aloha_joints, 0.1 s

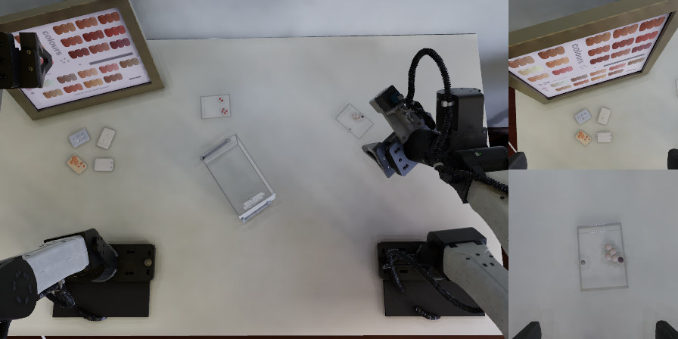R joints 6 61 25 -24 -23 -29, 230 -222 53, 41 43 -80, 67 -74 -6, 76. L joints 12 78 97 -84 7 12, 278 350 296, 44 -3 -90, -3 -100 1, 93. Camera 2 0 851, 20 2 -98, -1 -100 -3
[0.214, 1.359, 1.697, -1.467, 0.118, 0.214, 0.99, 0.098, 1.068, 0.432, -0.425, -0.400, -0.505, 0.81]

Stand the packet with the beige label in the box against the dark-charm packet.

[0.214, 1.359, 1.697, -1.467, 0.118, 0.214, 1.00, 0.028, 1.087, 0.383, -0.268, -0.518, -0.606, 0.81]
